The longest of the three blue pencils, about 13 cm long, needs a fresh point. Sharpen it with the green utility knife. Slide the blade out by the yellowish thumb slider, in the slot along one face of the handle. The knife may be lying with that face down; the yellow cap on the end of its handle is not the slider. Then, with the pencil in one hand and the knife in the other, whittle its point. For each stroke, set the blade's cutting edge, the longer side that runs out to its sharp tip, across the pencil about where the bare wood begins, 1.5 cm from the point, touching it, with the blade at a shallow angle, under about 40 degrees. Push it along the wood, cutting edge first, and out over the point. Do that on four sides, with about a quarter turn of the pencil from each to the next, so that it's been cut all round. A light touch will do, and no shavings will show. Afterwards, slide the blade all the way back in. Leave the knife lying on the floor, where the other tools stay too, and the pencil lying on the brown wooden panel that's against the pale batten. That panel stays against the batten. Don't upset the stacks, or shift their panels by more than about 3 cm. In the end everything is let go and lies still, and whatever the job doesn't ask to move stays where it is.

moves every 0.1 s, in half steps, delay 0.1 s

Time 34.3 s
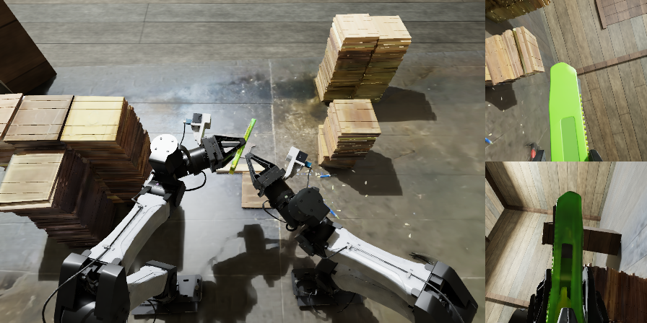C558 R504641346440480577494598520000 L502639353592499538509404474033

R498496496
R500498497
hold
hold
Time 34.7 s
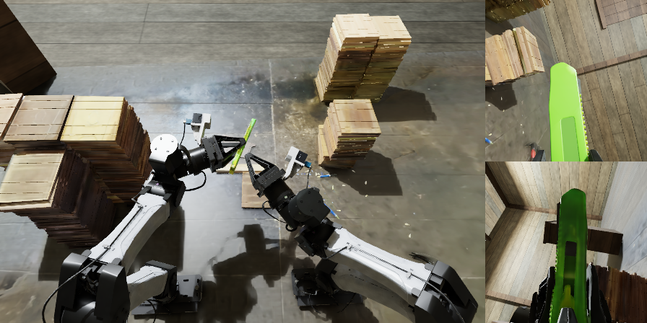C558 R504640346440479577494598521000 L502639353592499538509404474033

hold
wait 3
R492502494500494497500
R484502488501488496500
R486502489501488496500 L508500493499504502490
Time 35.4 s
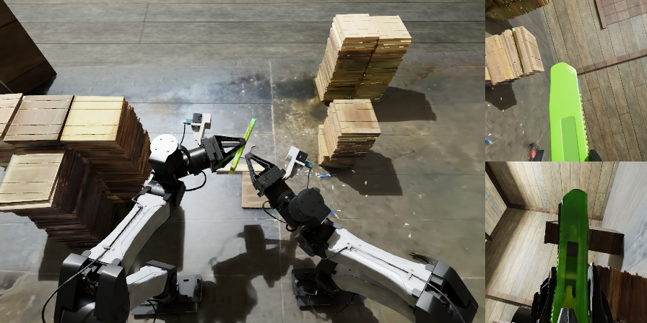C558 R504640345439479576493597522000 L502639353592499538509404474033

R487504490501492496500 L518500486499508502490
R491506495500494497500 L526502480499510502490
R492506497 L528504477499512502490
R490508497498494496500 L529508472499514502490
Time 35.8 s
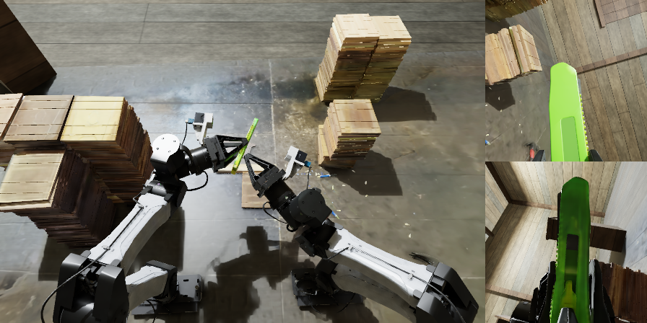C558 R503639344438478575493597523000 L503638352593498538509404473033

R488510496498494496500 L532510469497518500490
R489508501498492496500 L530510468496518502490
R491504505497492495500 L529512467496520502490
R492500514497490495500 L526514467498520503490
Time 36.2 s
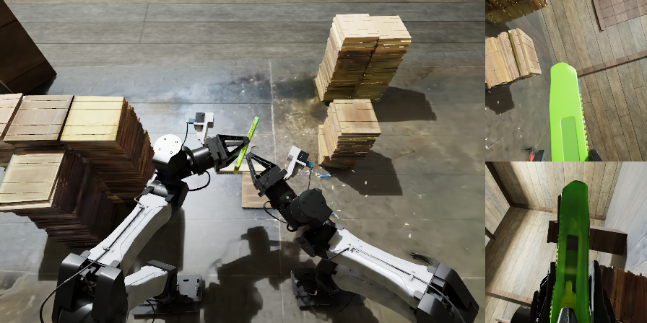C558 R504638345440477576492597523000 L504637353592498540509404473033

R492496517498488496500 L524514466498520503490
R490496523497488495500 L523514467498520503490
R492490524497488498500 L521514470498520503490
R489490524497486498500 L517514472498518503490
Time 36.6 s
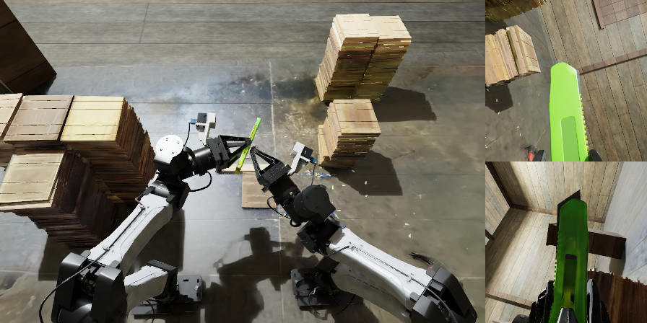C558 R507638348440477577494597524000 L505637352592497539509404473033

R487490523497484500500 L515512474498518503490
R486488522497484500500 L515512474498516503490
R486488522497484500500 L515512474498516503490
R483486515497484500500 L515512474498516503490
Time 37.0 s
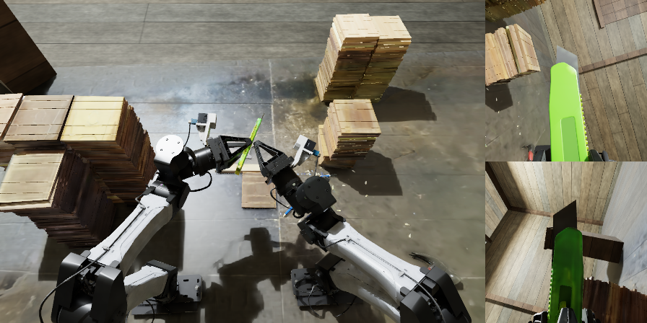C558 R509638354441478578495597524000 L505637352592498538509404473033

R483486509499484502500 L515512474498516503490
R479488501499484502500 L515512474498516503490
R477494497497484500500 L515512474498518503490
R475494493497484500500 L517510472499518502490
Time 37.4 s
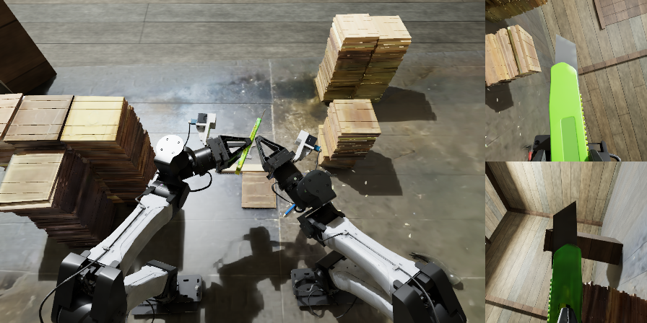C558 R510638357441478578495597523000 L505638352592498539509404474033

R475494493497484500500 L517510472499518502490
R475494493497484500500 L517510472499518502490
R475494493497484500500 L517510472499518502490
R475494493498484499500 L517510472499518502490
R475494493498484499500 L517510472499518502490
R490496487498484499500 L517510472499518502490
R505500481497484500500 L517510472499518502490
R522502472497484500500 L515510474499518502490
R536510464496486499500 L513512477498516503490
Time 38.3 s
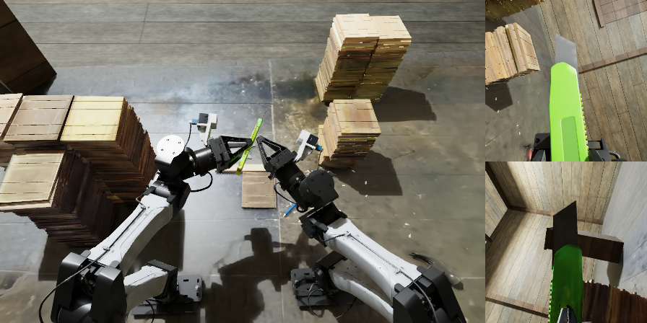C558 R512637356440478577494597524000 L506637351593498536508404473033

R542522472495490493500 L504512488498508503490
R542536482493494487500 L495510506
R529562512491500463540 L488508519497490500490
R515580532492506443540 L488506521499488502490
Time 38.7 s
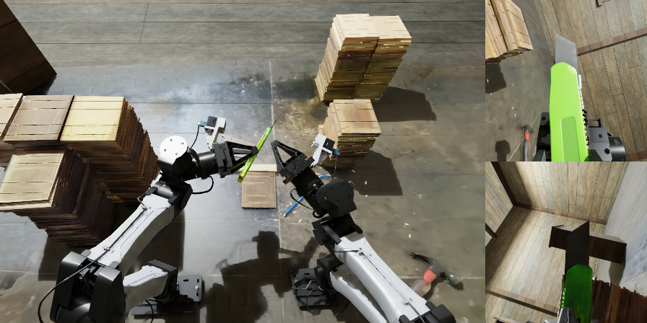C558 R521636352440476576496596528007 L509638346597499526506404473033

R508588545495510425538 L490506520499488502490
R507586549498510418513 L491506518499490502490
R514576547504506414507 L493504515498492499490
R518576545505504412500 L495502509
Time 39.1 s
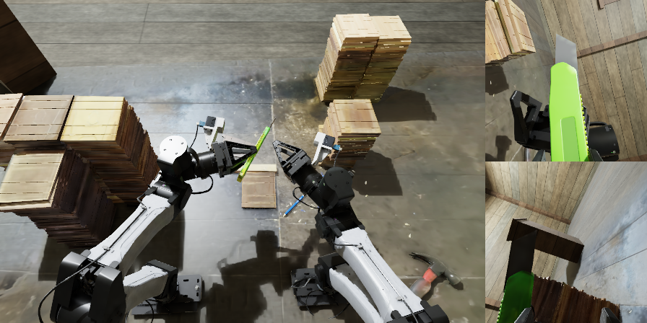C558 R523648358440498580529592524051 L509638347596499528507404473033

R522576540506498411500 L498502506
R521576534506494411500
R526578528503488411500
R527578524502484413500
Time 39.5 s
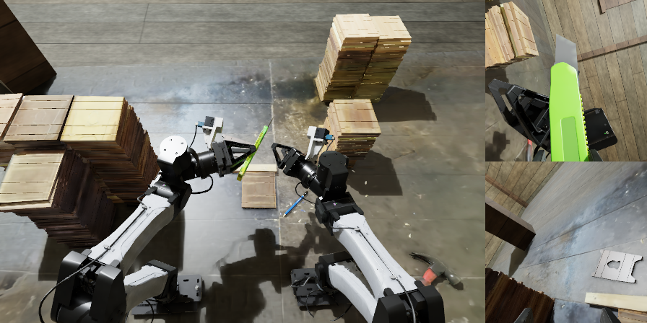C558 R526659364443519580561575525051 L508639348595500530508404474033

R531578519499478413500 L501496498
R532578515498474415500
R535578507497468416500
R536578503496462418500
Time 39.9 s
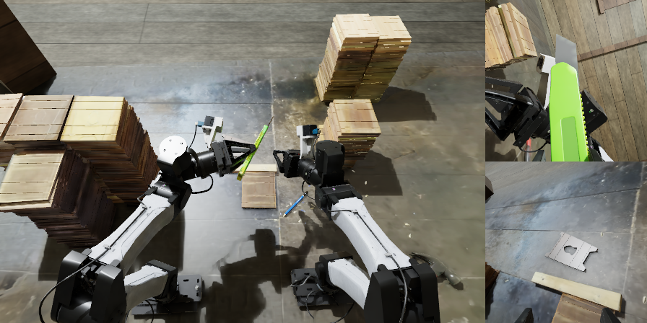C558 R530671368449544574585540535051 L508639348595499530507404474033

R536576496493458421500
R536576493491454424500
R538574484490448429500
R539574480487444432500
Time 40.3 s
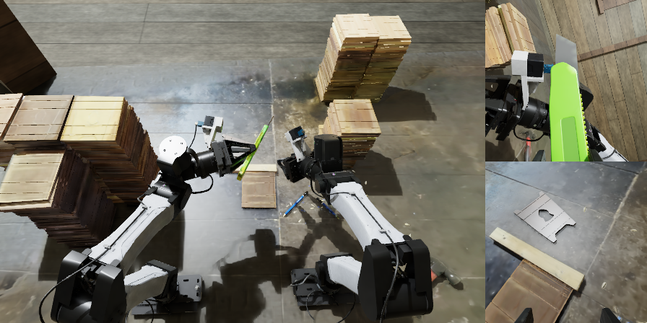C558 R535682368456564563585508552051 L508639348595499530507404474033

R538570471484440436500
R536566467483436441500
R536562460481430447500
R536560454480428451500
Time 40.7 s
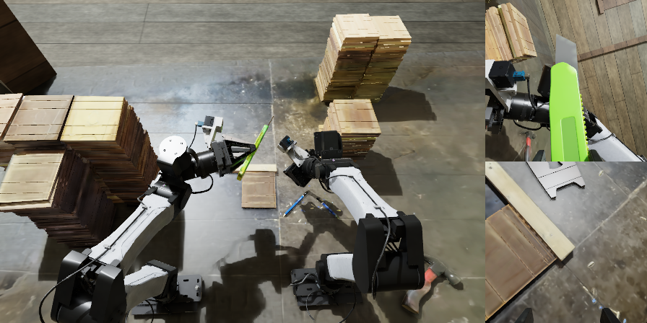C558 R540692367462579547565487575051 L508639348595499530507404474033

R535556449476424459500
R532550443474422462500
R532544439472420471500
R532542433471418475500
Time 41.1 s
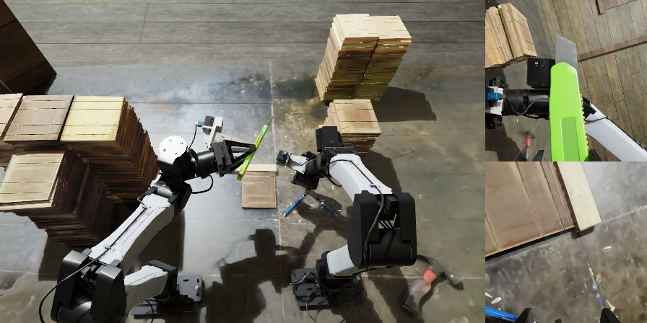C558 R544699363466590528531482593051 L508639348595499530507404474033

R531536428468416483500
R528532423466414489500
R522522426468424495500
R518516428470434499500
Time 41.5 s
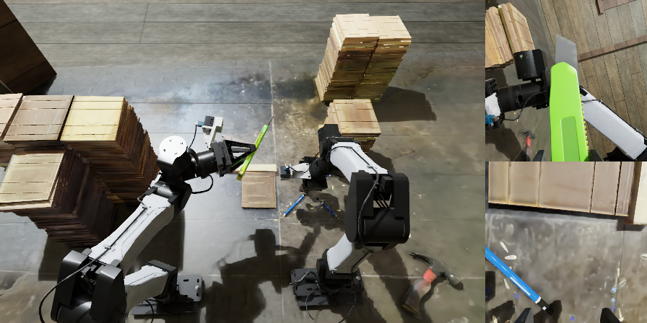C558 R548705358469595508490489599051 L508639348595499530507404474033

R512508436473450502500
R510504445475464503500
R506500454478480503500
R505498458478490503500
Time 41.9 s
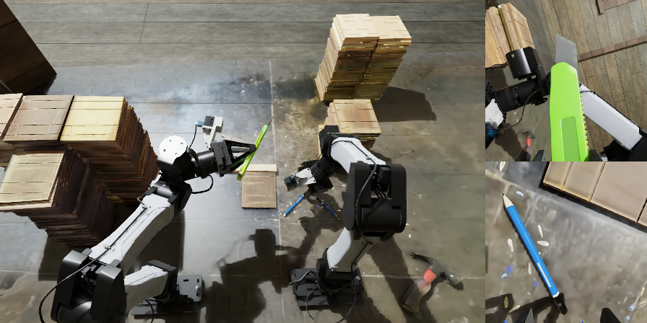C558 R550706354469595496465493593051 L508639348595499530507404474033

R503498464479496501500
R503498467479500501500
R503500467479502501500
R501500466479504501500
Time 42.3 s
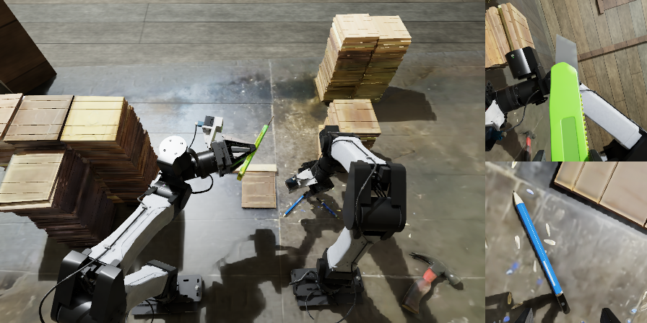C558 R550706353470595494461494592051 L508639348595499530507404474033

R502500468480504502500
R501498473486504502500
R500498480489502501500
R498498486493502502500
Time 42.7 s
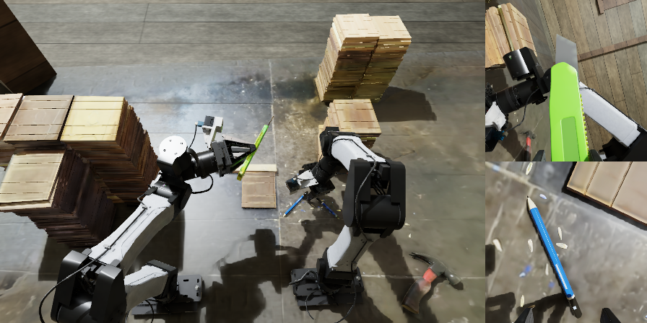C558 R551706350469594488462499592051 L508639348595499530507404474033

R499498492
hold
hold
hold
